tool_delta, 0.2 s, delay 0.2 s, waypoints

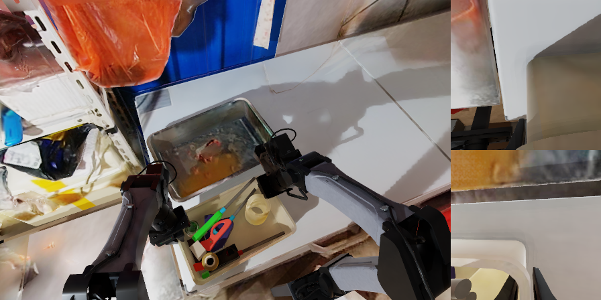R 125 731 297, -23 95 21, 89 11 44, 17. L -125 731 144, 24 95 -22, 89 -12 44, 6. Camera 796, 0 86 50, 100 0 0

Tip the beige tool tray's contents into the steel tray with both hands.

R482500490501456499501 L500500500500500500494
